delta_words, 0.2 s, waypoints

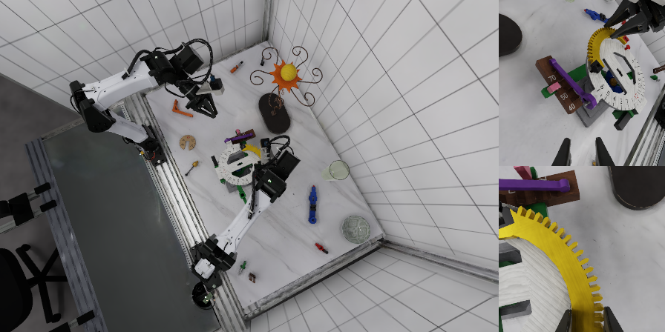R 61 803 153, -10 87 49, 98 0 18, 26. L -139 735 331, 61 61 -51, -23 -48 -85, 21. Camera 976, 0 98 17, 100 0 0

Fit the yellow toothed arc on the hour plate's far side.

R right 2 down 2 away 5 tipnear 1 tipright 1 close 26 L right 0 tipaway 0 close 1
